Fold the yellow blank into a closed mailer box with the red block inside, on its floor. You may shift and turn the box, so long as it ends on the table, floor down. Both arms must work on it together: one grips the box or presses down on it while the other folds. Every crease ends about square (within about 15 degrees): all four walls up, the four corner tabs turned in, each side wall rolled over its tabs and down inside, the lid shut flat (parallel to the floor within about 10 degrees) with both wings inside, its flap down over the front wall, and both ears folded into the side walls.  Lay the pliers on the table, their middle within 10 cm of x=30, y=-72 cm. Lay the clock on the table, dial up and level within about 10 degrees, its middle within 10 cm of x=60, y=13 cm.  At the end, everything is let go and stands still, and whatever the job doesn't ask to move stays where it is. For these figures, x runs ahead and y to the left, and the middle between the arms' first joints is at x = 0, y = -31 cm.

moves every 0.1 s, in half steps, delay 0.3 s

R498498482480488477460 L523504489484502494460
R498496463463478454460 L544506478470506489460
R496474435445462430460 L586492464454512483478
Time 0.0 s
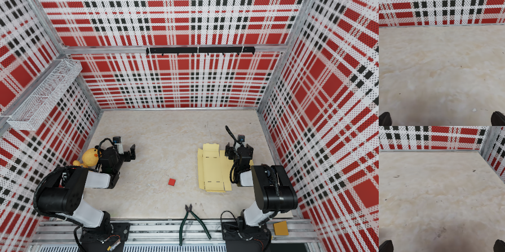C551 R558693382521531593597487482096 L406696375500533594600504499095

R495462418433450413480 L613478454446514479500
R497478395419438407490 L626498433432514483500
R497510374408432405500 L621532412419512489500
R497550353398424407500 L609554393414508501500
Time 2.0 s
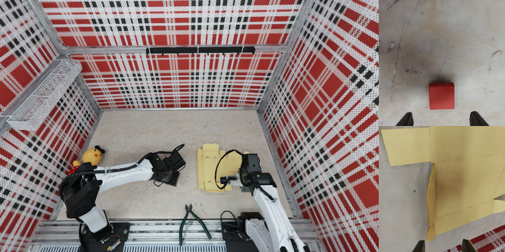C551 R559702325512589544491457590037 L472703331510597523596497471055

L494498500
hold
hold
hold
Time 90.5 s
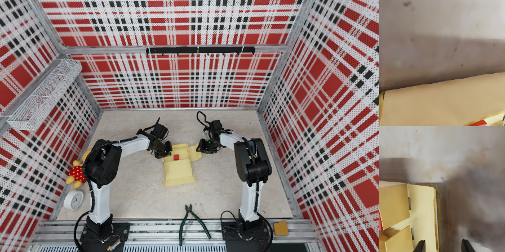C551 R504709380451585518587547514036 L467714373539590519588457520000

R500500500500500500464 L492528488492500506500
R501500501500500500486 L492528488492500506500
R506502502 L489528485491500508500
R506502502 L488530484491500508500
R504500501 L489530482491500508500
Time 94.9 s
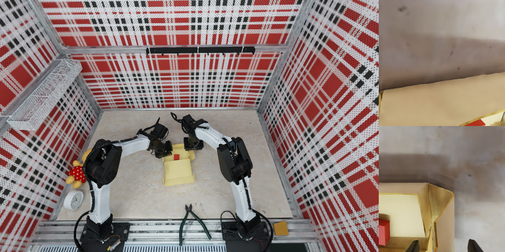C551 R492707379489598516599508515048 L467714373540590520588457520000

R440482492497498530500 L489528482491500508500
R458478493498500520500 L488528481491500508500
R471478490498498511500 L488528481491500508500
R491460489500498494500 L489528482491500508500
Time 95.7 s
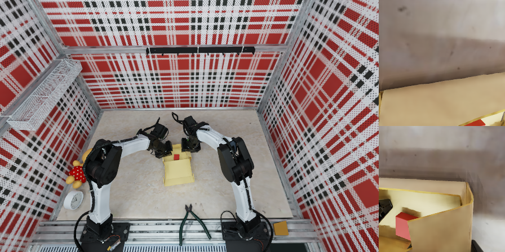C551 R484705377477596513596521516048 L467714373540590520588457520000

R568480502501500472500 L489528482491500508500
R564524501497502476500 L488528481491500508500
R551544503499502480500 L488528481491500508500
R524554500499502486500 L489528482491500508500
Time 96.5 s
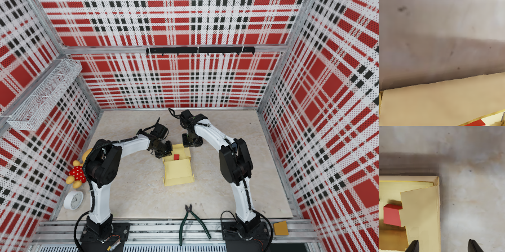C551 R492699379496598518599500517048 L467714373540590520588457520000

R484562497 L488528481491500508500
R490556499 L486528482491500508500
R494552500 L488528481491500508500
R497546497497500500500 L489528482491500508500
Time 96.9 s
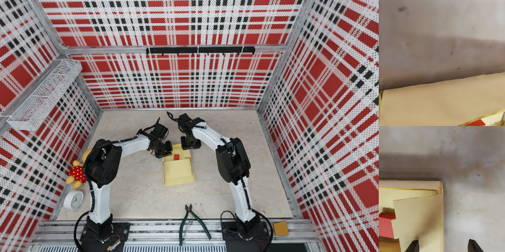C551 R489705378497598518598500518048 L467714373540590520588457520000

R501542496 L488528481491500508500
R500534494 L488528481491500508500
R500528494 L488528481491500508500
R498522496 L488528484491500508500
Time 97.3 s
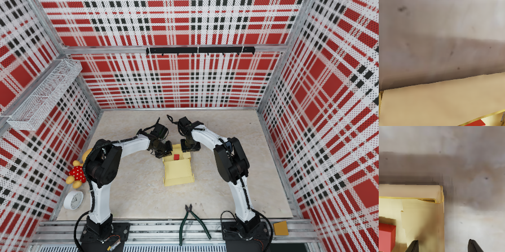C551 R489710378497598518598500518048 L467714373540590520588457520000

R498520496 L488528481491500508500
R500520494 L488528481491500508500
R500518494 L488528481491500508500
R500514497 L488528481491500508500
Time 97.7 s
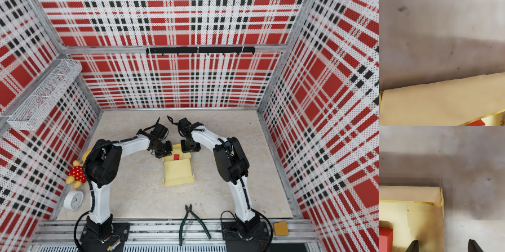C551 R489711378497598519598500518048 L467714373540590520588457520000

R499506499 L488528481491500508500
L488528481491500508500
L486528482491500508500
L486528482491500508500
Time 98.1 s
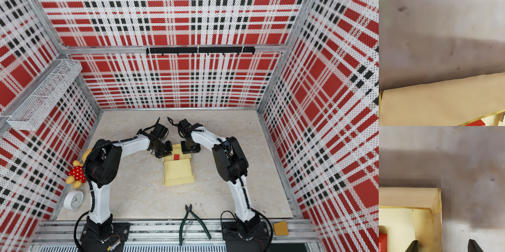C551 R490714378498598517598499518048 L467714373540590520588457520000

L489528482491500508500
R495496506501500496460 L489528482491500508500
R488494513502502494460 L489528482491500508500
R491500510502500494480 L488528481491500508500
R496504504 L488528481491500508500
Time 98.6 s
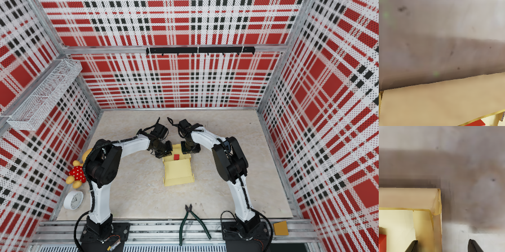C551 R490714378497599517598500518028 L467714373540590520588457520000

R496502504 L497492497497512500500
R499502504 L508458512507522493500
R498502506 L505416512504520493500
R499502504 L500376508502510494500
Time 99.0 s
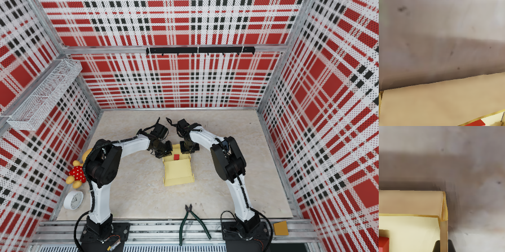C551 R489714378499599516598498518006 L467714373540590520588457519000

R500502503 L506380508502506494500
R500502503 L509402502504504493500
L505428497504504493500
L505442497504502493500
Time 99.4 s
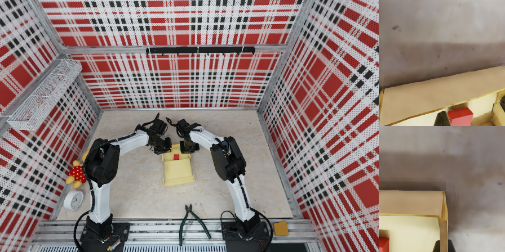C551 R488714378499599517598498518006 L467705376540590518589457513000

L507444501507502493500
L510442506509502490500
L510442506509502490500
L510442509511502491500
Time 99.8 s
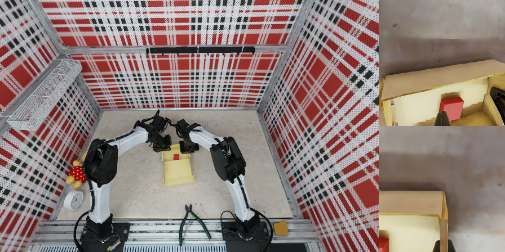C551 R488714379500598518598497518006 L467703375539591515590459514000

L509446508511500491500
L507458507509500492500
L503480503504500496500
hold
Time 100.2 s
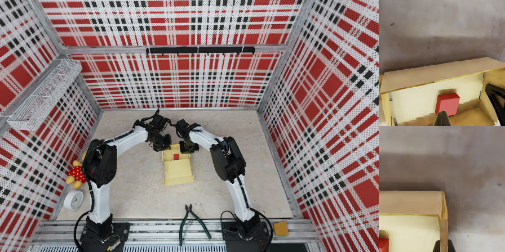C551 R488714379500598518598497518006 L468698376542589518589456512000

L500510503
L500510503
L500510503
L499510501
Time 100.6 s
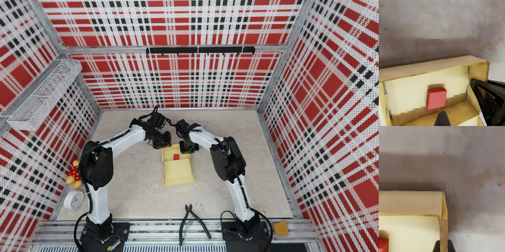C551 R488714379500598518598497518006 L468695376544588519588454511000

L499510501
L499510501
L500510500
L500510500
L500510500
L500508500
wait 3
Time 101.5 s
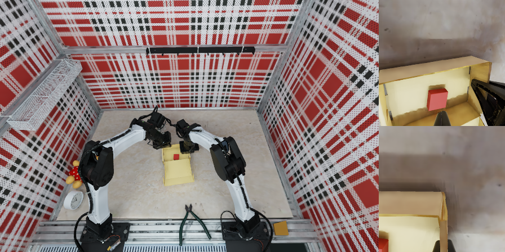C551 R488715379500598518598497518006 L468696376543588518588454512000

L480470493509494505540
L459440485520488510540
L442412448534478516540
L434382417546470517531
L454388384555466517524
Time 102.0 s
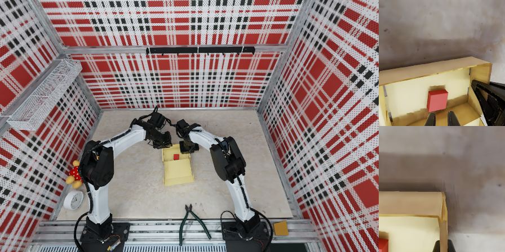C551 R488715379500598518598497518006 L467696375542589520589456512038

L481412362557466514509
L494446350558478522500
L491462353560488532500
L503466401564518557500
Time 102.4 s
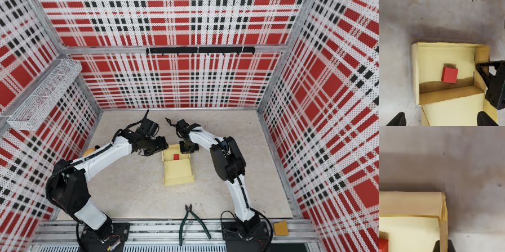C551 R488715379500598518598497518006 L461680352530584546591461511069

L509468441567544581500
L510480477565556598500
L510488485564562608500
L517486483564564608500
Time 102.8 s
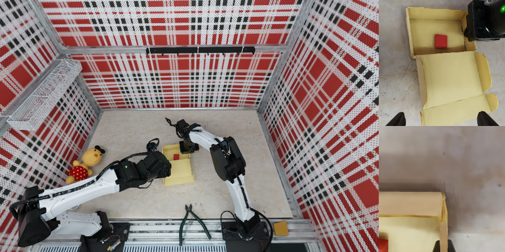C551 R488715379500598518598497518006 L467677332524575562597478489069

L522484482566564607500
L526494477567562605500
L525508474569558606500
L526526467569554606500
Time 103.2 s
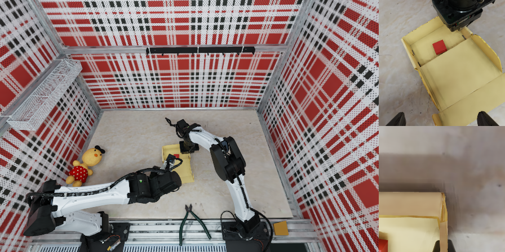C551 R488715379500598518598497518006 L472679328513564575584533457069

L532532464570550602500
L524540482566542588500
L517546499563534577500
L506532532548522548500
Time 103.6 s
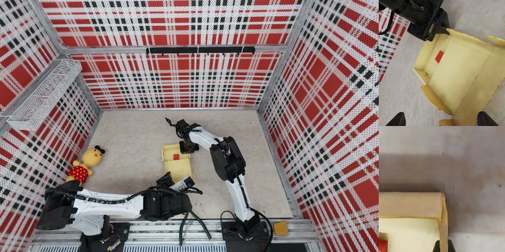C551 R488715379500598518598497518006 L478686321512547588537580452069

L507514555535512521500
L504490571523504499500
L502484576515500489500
L495492563509500492500
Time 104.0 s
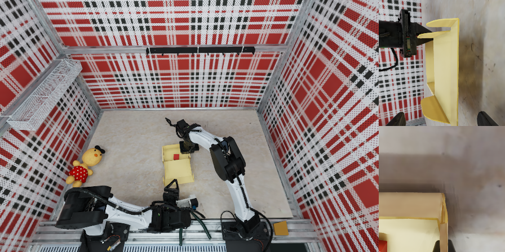C551 R488715379500598518598497518006 L478699325514531594497595470069

L486504552505500497500
L489504528
L495500512
L501494499
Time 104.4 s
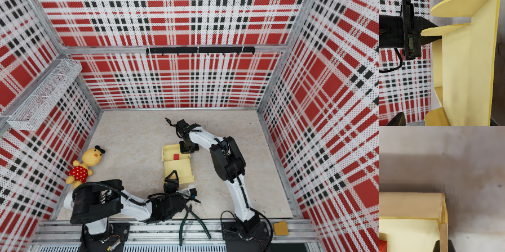C551 R488715379500598518598497518006 L476699335512526596500596473069

L500496497
L496500496
L496500496
L496500496
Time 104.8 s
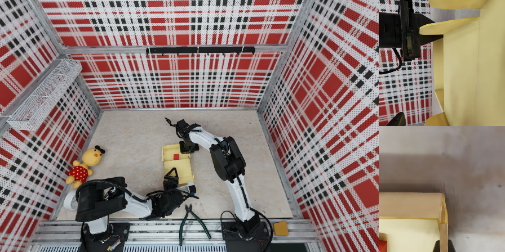C551 R488715379500598518598497518006 L476699337513526596500597474069

hold
hold
hold
hold
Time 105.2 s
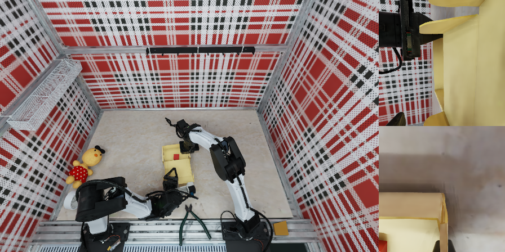C551 R488715379500598518598497518006 L476699337513526596500597474069

L500498500500500500460
L500498500500498500460
L500498500500498500460
L500498500500498500469
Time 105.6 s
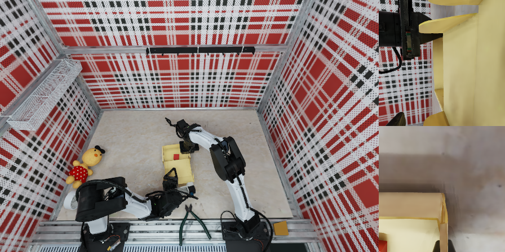C551 R488715379500598518598497518006 L476699337513526596500597474051

L499496501500498497478
L499496501
L499496501
L500496500
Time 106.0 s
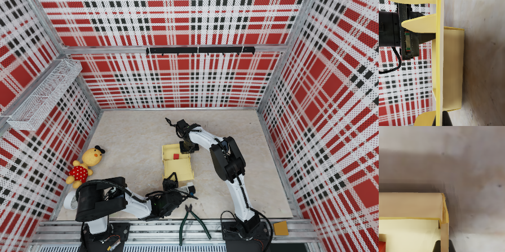C551 R488715379500598518598497518006 L476700337513526596499597474002

L500496500
L500496500
L501496501
L501496501
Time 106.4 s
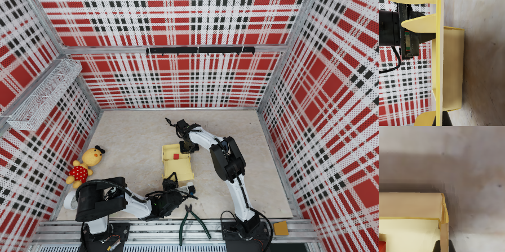C551 R488715379500598518598497518006 L476700336513526596500596474002

L501496501
L500496500
L500496500
L500496500
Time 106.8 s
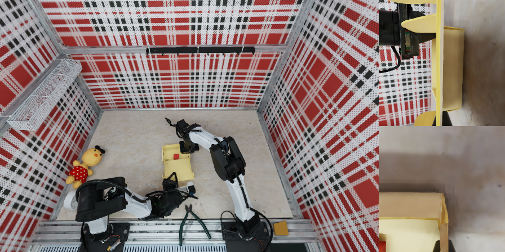C551 R488715379500598518598497518006 L476700337512526596500596474002

hold
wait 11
R499500501499500499518
R499500501499500499518
R499500501500500500510
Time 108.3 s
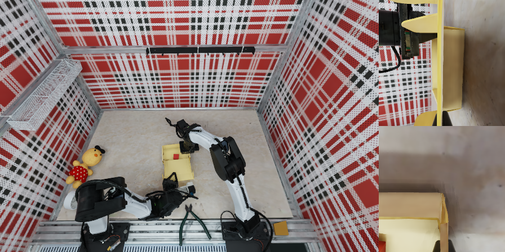C551 R488715379500598518598497518006 L475700336512526596500596474002

L506504500
R500506500 L506504500
R500504500 L506504500
R505464491497500497500 L505496497482506500498
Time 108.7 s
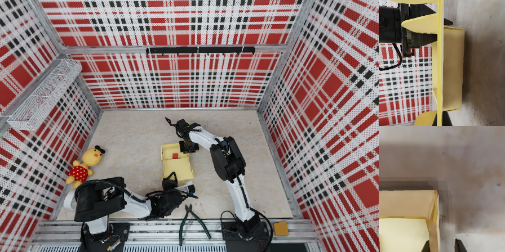C551 R488714379500598518598497518023 L475699337511525596501597475002

R510424485497502495500 L505486494463506496498
R505388486500498497500 L501476496446506495498
R503370484501494501500 L491482495435504498498
R542380495502490518500 L478506494421506507498
R582396504502486534500 L475526486410510514498
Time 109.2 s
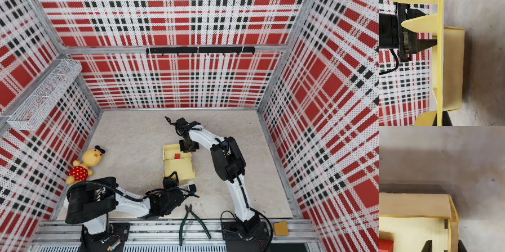C551 R489709378502599516598495518024 L478692337515533593506594466002

R632418508497488543500 L469534483403512516498
R662438516495492544500 L465528482399510514498
R647462516494492540500 L464518487400508510498
R619476507494488537500 L467514486400506507498
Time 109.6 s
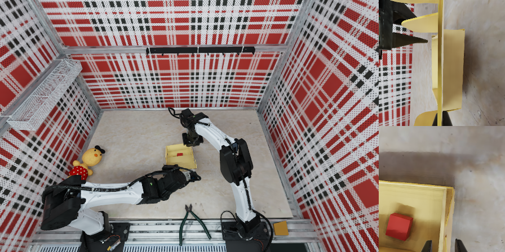C551 R499692379491598516598506519024 L479684341519560578509578438002

R584484502495490527500 L472526489404506506498
R555488498497492521500 L474534487404508506498
R520488496498492514500 L474538487412506505498
R500492497499492510500 L475536492419506503498
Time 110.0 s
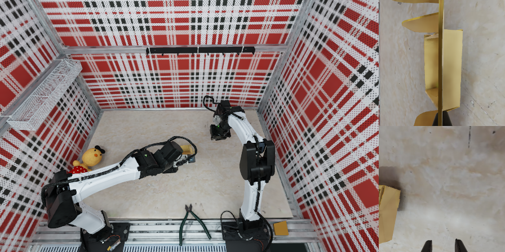C551 R527688385476596514597522513024 L477675349523582552512550415002

R491496498499492507500 L478538489435500504498
R491498498499494507500 L484536488446494503498
R491500498499496507500 L487538475461480505498
R490500499498496506500 L491538471469468505498
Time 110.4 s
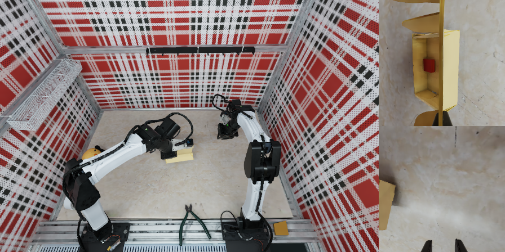C551 R531686385472595514595526515024 L476673356526593526514523404002

R492502500 L498538463473454506498
R496502502 L504538463476444506498
R491502498499502501500 L510534461479438505498
R484498497497506500500 L512530465483432504498
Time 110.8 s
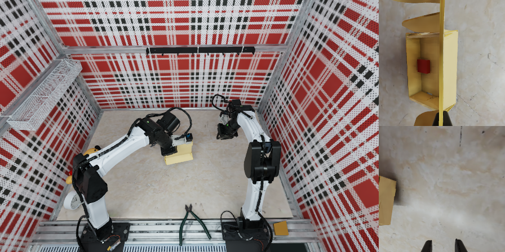C551 R530686385469594513595528516024 L476674356525594521526514405002

R480498496497510500500 L511530470483426504498
R474498496497510500500 L510530474485424505498
R474498496496512499500 L509530478485424505498
R476500494496512499500 L506532481485428508498
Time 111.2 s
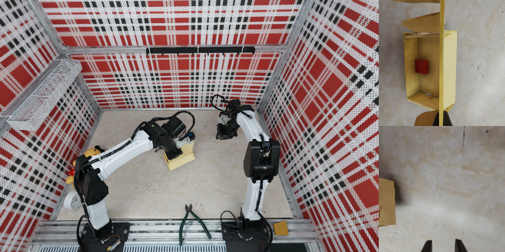C551 R527686384469594512594529515024 L481674351521595525555510417002

R471498496496516499500 L502532483485434508498
R467498495496518499500 L499532483486442509498
R461498495496518499500 L496530483486454509498
R459498498494518498500 L496526480486464506498
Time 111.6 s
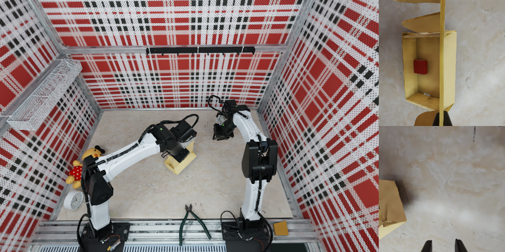C551 R523686383468594510595531511024 L486674349515595528578506438002

R459496498496520496500 L494520486483480495498
R459496501496520496500 L492516491479490484498
R462498504496520496500 L486514495471500469498
R463500505498520496500 L476510500468504455498
